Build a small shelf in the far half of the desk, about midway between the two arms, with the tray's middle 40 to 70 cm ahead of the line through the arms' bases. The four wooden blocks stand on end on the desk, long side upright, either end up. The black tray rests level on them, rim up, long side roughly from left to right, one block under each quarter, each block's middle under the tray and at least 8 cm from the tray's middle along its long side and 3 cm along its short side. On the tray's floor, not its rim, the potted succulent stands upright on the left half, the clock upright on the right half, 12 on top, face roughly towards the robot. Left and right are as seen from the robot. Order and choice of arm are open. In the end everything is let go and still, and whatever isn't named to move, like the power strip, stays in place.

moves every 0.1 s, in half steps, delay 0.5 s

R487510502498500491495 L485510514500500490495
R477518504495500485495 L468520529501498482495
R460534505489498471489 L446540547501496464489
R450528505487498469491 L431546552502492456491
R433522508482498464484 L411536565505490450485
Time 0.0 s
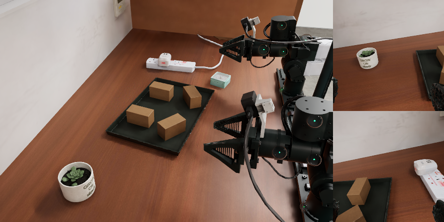C535 R550600484405510528530518594090 L523598368406511534535517592090

R419516509481496462488 L396522578507490450489
R409518507477496461483 L388520589510492449483
R405520509476496463488 L387522595512496449488
R411516508478496467485 L392520596513498452485
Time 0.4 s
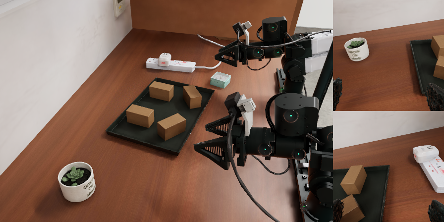C535 R545610485408529527533517593078 L517608375412530536541512590077

R415514508479498470491 L398520599515504454491
R424508506482498476489 L412514591515506462489
R429504507483498483493 L421510585516506466493
R442498507486498489493 L438504568515506474493
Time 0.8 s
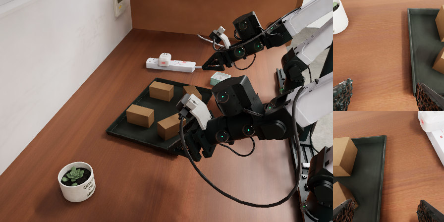C535 R536619486420556521536517592058 L504618385425558531540503592058

R448496507487498492500 L447498557514506480500
R461488503492500499500 L464490540512504490500
R469482502 L473484525511502498500
R477480504499500506500 L483484515508500501500
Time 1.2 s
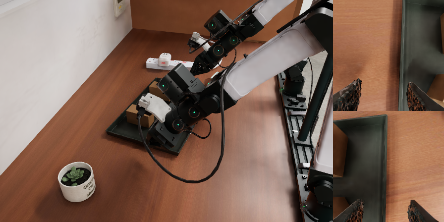C535 R525627487437577512540518590040 L488627399447579532539489591040

R477480504499500506500 L484486511
R477480504499500506500 L482486509
R483484503 L482486509
R492492500 L484488507
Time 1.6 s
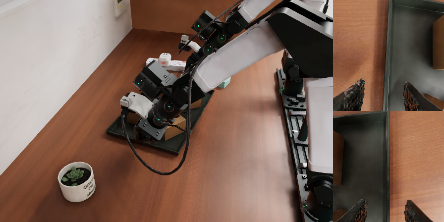C535 R521629487442581508541519589037 L484629405456582536541483590037

L489494502
L494498499
hold
hold
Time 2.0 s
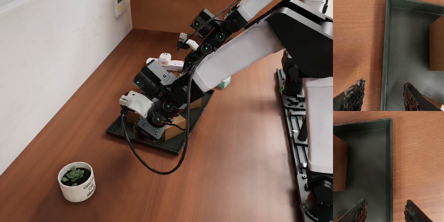C535 R518627488441580508540521589037 L483628406455581537541482589037

hold
hold
R502522500496498491500 L502522500496502491500
R502546498493496482500 L504546501491506482500
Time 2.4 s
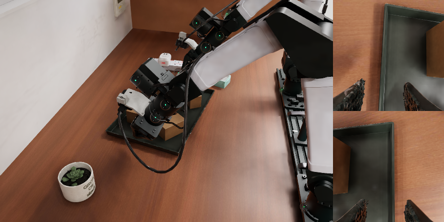C535 R518626488440580508540521589037 L482627407455581538541481589037

R503560496490494478500 L504560501490508478500
R503560494490492478500 L506560499490510478500
R501542494493492484500 L504542501493512484500
R499530496496490489500 L501528504494512491500
R499516496499492496500 L499514504496510497500
R498510498500494498500 L500508502498508500500
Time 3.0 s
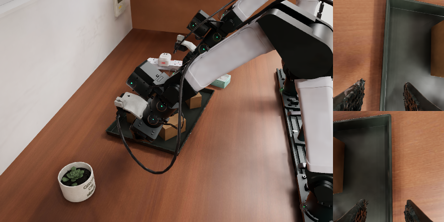C535 R519633488448585505542521588037 L482633407463586535539480590037

R500504498 L502506500498506502500
L502504500
hold
hold
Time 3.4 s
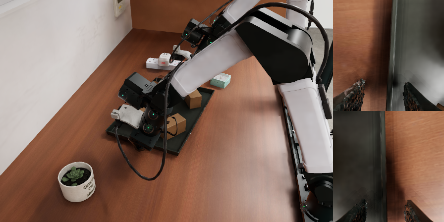C535 R519639487455589500542521588037 L483639407472590533540480589037

hold
hold
R500502500500498502464 L502502500500502500463
R500502500500498502464 L502502500500502500463
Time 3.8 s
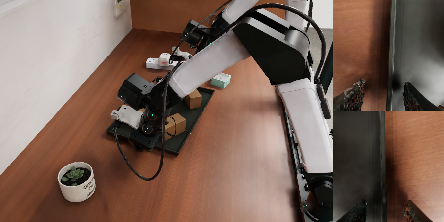C535 R519639487455589500542521588037 L483640407472590533541480589037

R500502500500500500487 L502504498500500500487
R504502503 L499504494
R504504503502500498496 L499506494
R502502502502500498495 L499504494
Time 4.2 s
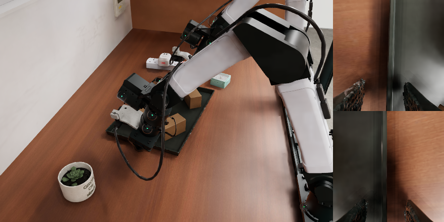C535 R519639487455589499540521589014 L483639407472590534543480588013

R506480499 L506484489
R509458498 L511462486
R523438484502494500495 L539442467496494501496
R533418474505490505495 L565420449497490504496
R542424463506484511495 L586426433499484508496
R541438457507484516495 L589436425497482514496
R545458456507482516495 L596456422497482514496
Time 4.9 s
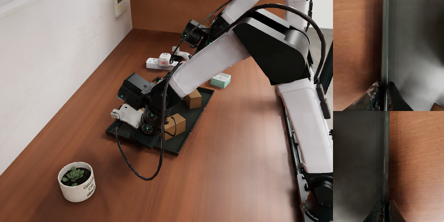C535 R519639486456590497541523589006 L484639408474590535542478588006

R549472454508484514495 L600474423498482510496
R544490461508486512495 L586494435498486510496
R532502469508488514495 L567508445498488510496
R513512486508494514495 L537518466498492510496
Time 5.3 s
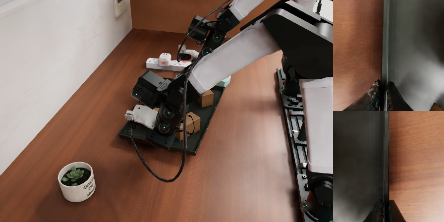C535 R528633479460591492535523591006 L498633399474591532536478591006

R505518497508496512495 L519522477499496508496
R495514503508498512495 L503520486499498508496
R493516505509498508496 L502522488499498506496
R497510506507498505496 L502516488
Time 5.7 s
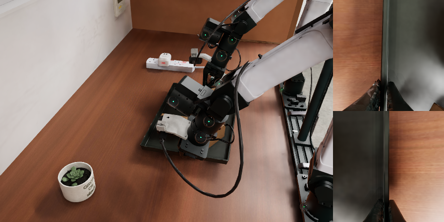C535 R538635471460591488527524593006 L515635388471591529528479594006

R501508506507500503496 L502508490
R505508505506500501496 L506506491493500503496
R507506505506500499496 L506506491494500501496
R507506505506500499496 L506506491494500501496
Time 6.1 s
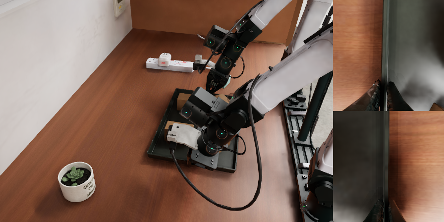C535 R538639469457589488524525594005 L517639386468590530526478594006

R507506505506500499496 L504506491494500501496
R507506505506500499496 L506506491494500501496
R507506505506500499496 L506506491
R507506505506500499496 L504506489
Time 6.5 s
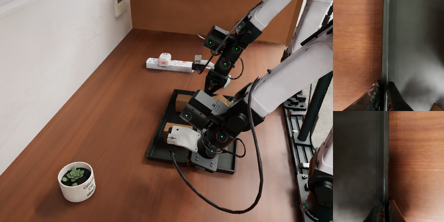C535 R537639469455589488524525594005 L516639386467589530526478594006

R506504503504500499514 L501504492498500502514
R502500500500500500507 L500500498500500500507
R504500501500500498520 L502500500500500498520
R505502495496500497513 L502496509505500497513
R505502495494502497508 L502496509505498497508
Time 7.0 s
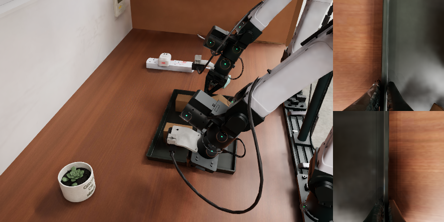C535 R537639469455588488524525594005 L516639386467589530526478594006

R505500493494502497500 L502496511507498495500
R505500493494502497500 L502496509507498495500
R503500493494502499500 L502496509507498495500
R503486493493502497509 L502472511505498495509
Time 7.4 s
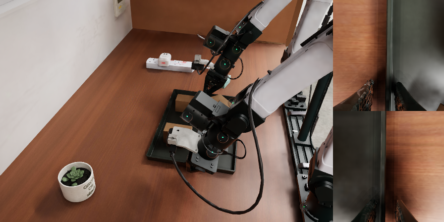C535 R537639471454588491523522595027 L516640385466590528528481594027

R503472493494500497509 L502450509503498493509
R493442495496500499505 L501414514500490490508
R482414497497500504500 L493380525500480492500
R454394485501498496507 L490384541498460491509
R438390472503494486506 L498408544494442487507
R422416459505492474512 L511446539492426476510
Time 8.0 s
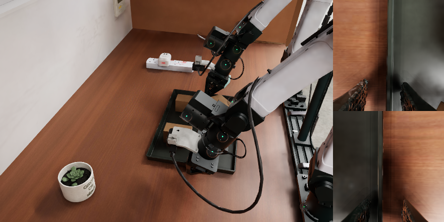C535 R539640470457590490524521595033 L518640384469591526527482595033

R421450455507494465509 L516470534493418470507
R425476453508498459512 L518482534498414467510
R427484456507500461508 L519482538502412468507
R430486458506502467510 L521482543506414469510
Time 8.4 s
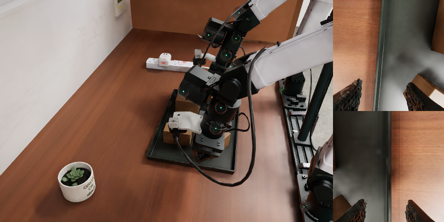C535 R538627467469594488523519595041 L522625387481597516514486598045

R436488462507502471507 L526484546512418468507
R445490467506504477508 L526484546516428470507
R453492471506504481500 L526484544515436472500
R461492478505504487500 L521484539515450476500
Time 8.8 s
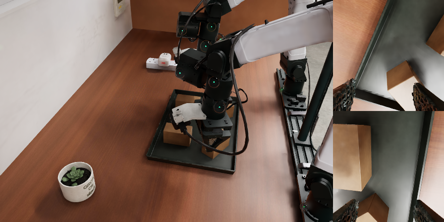C535 R528622459497599490521510597057 L526623390497600503475496597058

R467494482504504491500 L518486534514458480500
R478496488 L511486529513472486500
R487498493 L506488522510482492500
R493496497 L503488517507490495500
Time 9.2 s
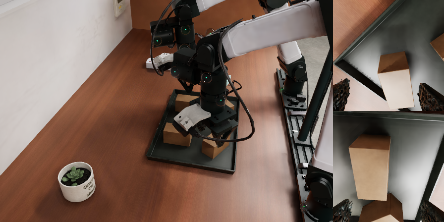C535 R520621454517598493521503598068 L530622394509599506443501582068

R494496497 L501488514507492497500
R494496497 L501488514507494497500
R494498497 L501490514507494497500
R496500497 L500490512504496499500
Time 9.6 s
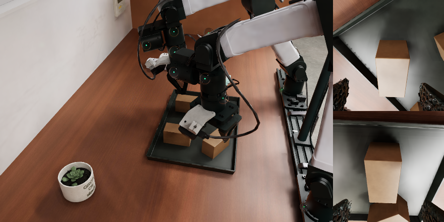C535 R517621452521598494521501598068 L532622396515598511431502573068

L499492508
L499494504
hold
hold
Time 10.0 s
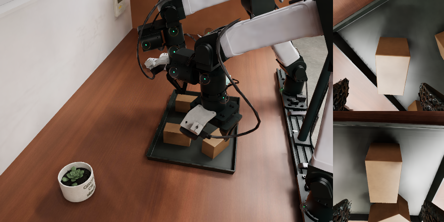C535 R517620452521598494522501598068 L532621397516598513430502571068

hold
R501526506499502496500 L500530500505502497500
R500554512498504489500 L500560500507504493500
R502576511497504485500 L507588497508506487500
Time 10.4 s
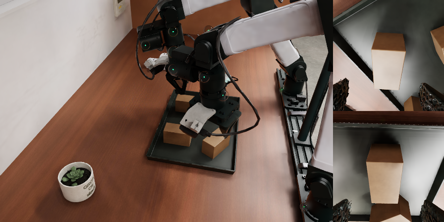C535 R516620451521598495523501597068 L532620398516598514429501570068

R509588508495504483500 L521602488506510481500
R511570506493504484500 L521582486505508485500
R515554505494504487500 L519562487505508487500
R513534496493502493490 L516538489503508493491
R513524486493498495490 L516530491501506494491
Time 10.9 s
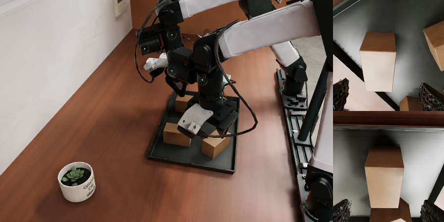C535 R516626451524597495523499597068 L531626401516597518429498571068

R514516488493498495460 L514522488501506496460
R514516492493500495460 L513518486499504496460
R514514492495500495460 L513518486499504496460
R516514493495500495461 L513518486499502496461
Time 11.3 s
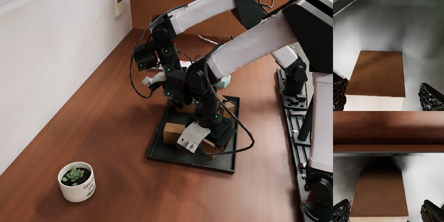C535 R516634452528596495524498597066 L532635401522595520431501572066

R514514492495500495461 L513518486499502496461
R515514495495500495461 L511516484496502497461
R515496495494500497490 L509494483494504499490
R515478495496500501490 L507472485491506502490
